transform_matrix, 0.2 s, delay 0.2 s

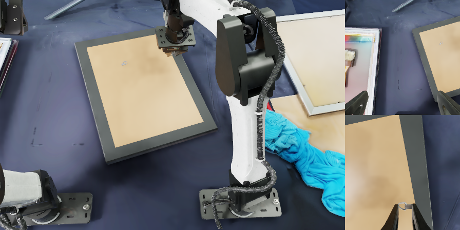R 433 -75 69, 16 3 -99, 13 -99 -1, 19. L 277 276 319, 49 0 -87, 1 -100 0, 94. Camera -122 1 721, 46 -9 -88, -4 -100 8
right matrix: 0.978 0.134 0.157 0.433 0.131 -0.991 0.032 -0.075 0.160 -0.011 -0.987 0.069; gripper: 0.019
left matrix: 0.873 0.006 0.487 0.277 0.006 -1.000 0.003 0.276 0.487 0.000 -0.873 0.319; gripper: 0.094

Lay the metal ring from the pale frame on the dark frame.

right matrix: 0.951 0.283 0.124 0.462 0.279 -0.959 0.050 -0.079 0.133 -0.013 -0.991 0.047; gripper: 0.014
left matrix: 0.873 0.006 0.488 0.277 0.005 -1.000 0.003 0.276 0.488 0.000 -0.873 0.319
